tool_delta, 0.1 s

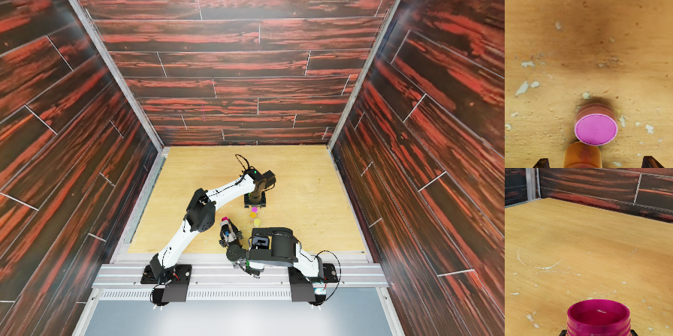R -122 799 308, -38 7 92, 91 -12 39, 31. L 8 834 404, -1 100 -3, 100 2 6, 56. Camera 884, 0 79 62, 100 0 0

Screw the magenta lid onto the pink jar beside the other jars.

R500500500500500500487 L503502506499502500501
